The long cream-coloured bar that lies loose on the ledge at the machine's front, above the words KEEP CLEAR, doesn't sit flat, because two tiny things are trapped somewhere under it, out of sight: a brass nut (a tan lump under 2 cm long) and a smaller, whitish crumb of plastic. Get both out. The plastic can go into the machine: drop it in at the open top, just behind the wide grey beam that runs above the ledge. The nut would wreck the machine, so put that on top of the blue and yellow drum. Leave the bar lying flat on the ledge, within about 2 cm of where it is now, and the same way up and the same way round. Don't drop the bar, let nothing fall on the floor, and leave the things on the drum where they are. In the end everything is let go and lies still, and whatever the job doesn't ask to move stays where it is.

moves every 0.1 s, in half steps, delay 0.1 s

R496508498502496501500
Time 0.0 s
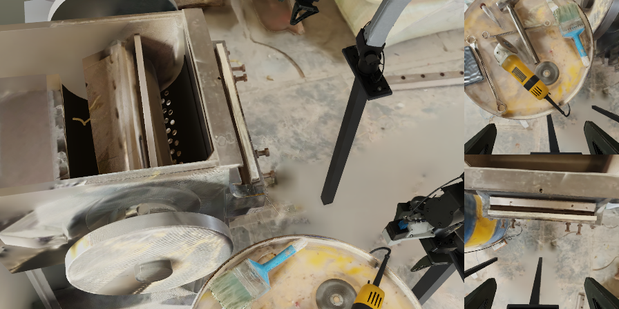C559 R535782529458589485471503596092 L588779358453587481468503595093

R494518495504490500500
R484534491508482501494
R478544486512472503494
R475556482516462503493
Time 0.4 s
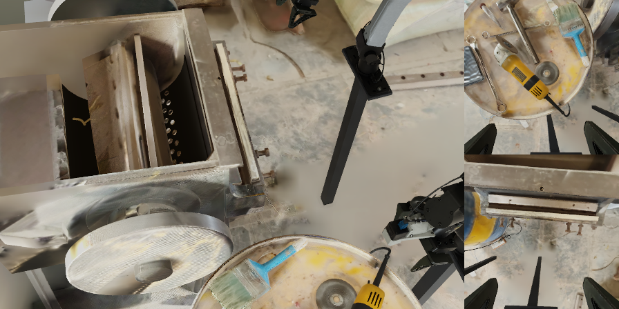C559 R533787528459590484466501594087 L588779358453587481468503595093

R474562480519456502500
R472568479519454502493
R470570478520452500495
R472570479522452501493
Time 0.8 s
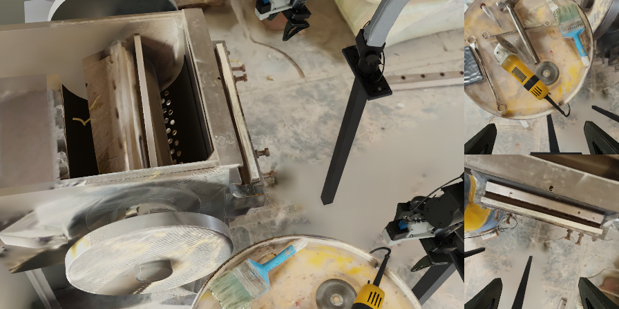C559 R529799525463591483448494585078 L588779358453587481468503595093

R470570478521452503495
R471570481521452503493
R473570482522452501495
R473572482522450501493
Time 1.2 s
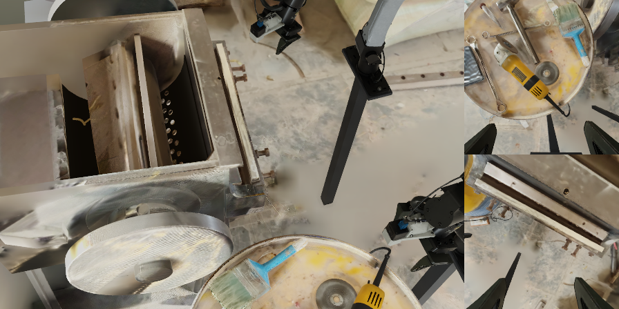C559 R524811522466593483431488571069 L588779358453587481468503595093

R471572481523450502495
R471572481523450503493
R471572481521450503495
R473572482522452501493
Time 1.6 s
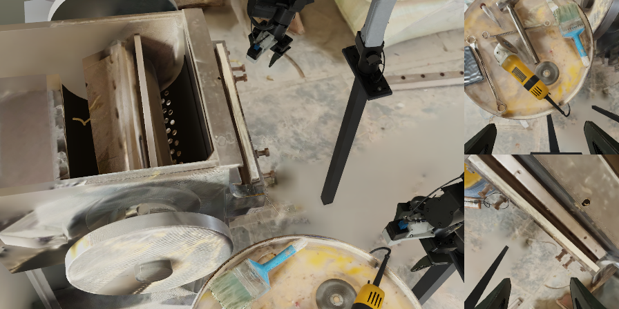C559 R519823519469594485417481552060 L588779358453587481468503595093

R473572482522452501500
R473574482522452501494
R474574484522450501500
R473576486522450501493
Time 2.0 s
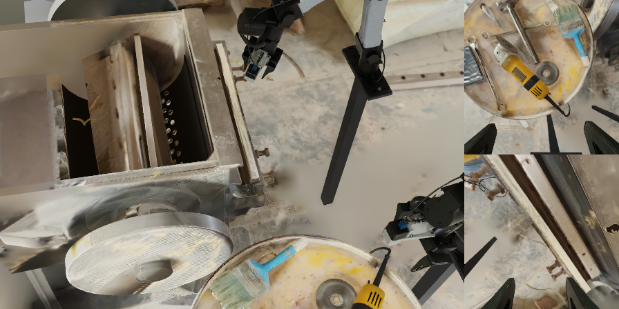C559 R514835516472595488408477531052 L588779358453587481468503595093

R475576487522450501495
R477576488522450501493
R477576488522450501495
R478576490522452501493
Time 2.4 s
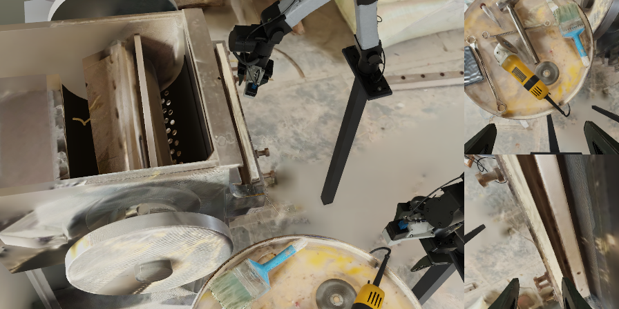C559 R510846514474596490404475511044 L588779358453587481468503595093

R481570494520456500495
R485552495515462500500
R486540496513468501500
R484532493510474502500
